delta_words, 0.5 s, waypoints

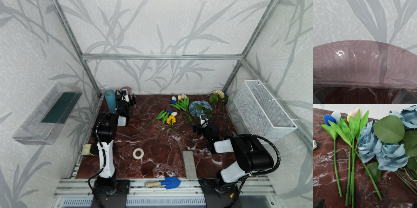R 319 801 489, -7 42 91, 98 -12 14, 94. L -222 720 689, -6 1 100, 100 -1 6, 85. Camera 882, 0 77 64, 100 0 0

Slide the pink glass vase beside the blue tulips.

L left 2 down 6 away 1 tipnear 1 close 26
